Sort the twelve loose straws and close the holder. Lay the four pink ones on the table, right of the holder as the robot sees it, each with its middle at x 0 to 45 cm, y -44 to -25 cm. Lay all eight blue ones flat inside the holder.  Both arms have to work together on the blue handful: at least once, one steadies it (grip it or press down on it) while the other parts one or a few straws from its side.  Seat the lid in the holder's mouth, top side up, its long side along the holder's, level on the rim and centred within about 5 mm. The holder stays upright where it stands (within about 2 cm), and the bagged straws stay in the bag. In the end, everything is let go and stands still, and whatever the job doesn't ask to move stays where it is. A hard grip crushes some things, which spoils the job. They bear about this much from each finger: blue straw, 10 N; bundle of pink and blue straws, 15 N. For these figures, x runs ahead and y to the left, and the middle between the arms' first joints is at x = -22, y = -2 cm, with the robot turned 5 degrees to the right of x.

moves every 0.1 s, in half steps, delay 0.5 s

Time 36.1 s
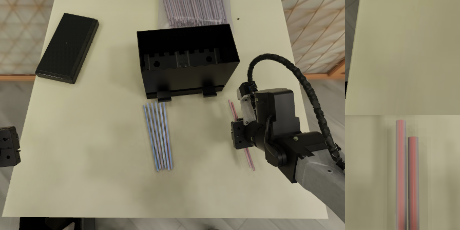C568 R557646304490587549598500520012 L428621285494585553599499513005

R495522506500498503512 L572516499533466501500
R497512510502498503512 L568514502533466498500
R496508508502498503507 L570510503536466495500
R496508508 L570508503537468493500
R496506495492502503500 L574508502537470490500
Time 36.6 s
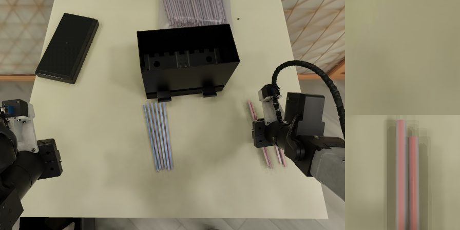C568 R569652306492586550598499517012 L445626283491578562599498517005

R497504480485504504500 L575510504536470488500
R487480480482510503500 L582516499534472489500
R479454488484516502500 L588516497534476489500
R448444504490522500500 L594518495534480489500
R416452508494522499500 L600514498534484489500
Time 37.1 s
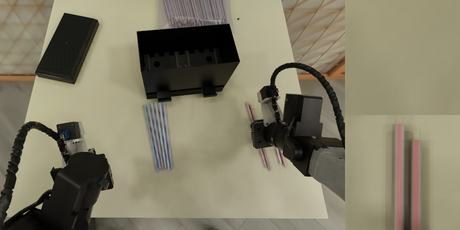C568 R569654306492586550598499518023 L467630280491568573598494518005

R382474495489522498500 L603510508533488488500
R364486489486524498500 L600518513527492490500
R351492491485520496500 L573528518521494495500
R347496492485518496500 L554532519516498498500
R353498497488516497500 L525526517512498503500
